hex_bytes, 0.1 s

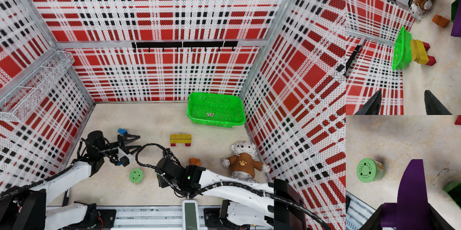R -49 687 212, -43 83 37, 89 31 33, 55. L -178 620 340, 92 17 35, -4 93 -36, 57. Camera 805, -1 77 64, 100 1 0

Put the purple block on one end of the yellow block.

8528257B389B770800D8E88984E7FA7BB88775A64D
